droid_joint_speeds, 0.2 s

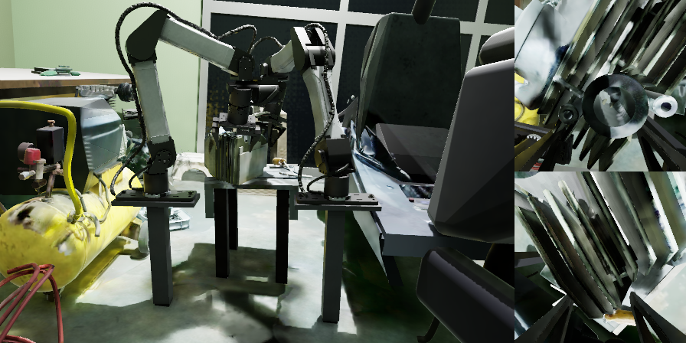R joints 25 116 96 -79 -19 -104, 296 -36 103, -27 23 -94, 79 61 -7, 75. L joints -67 82 59 -68 -24 -74, 153 45 116, 38 16 -91, 14 -98 -12, 92. Camera -969 -83 328, 97 5 -25, 5 -100 0

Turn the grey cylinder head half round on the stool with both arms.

[0.00, 0.00, -0.01, 0.01, 0.00, 0.00, 0.21, 0.00, 0.00, 0.00, 0.00, 0.00, 0.00, 0.00]
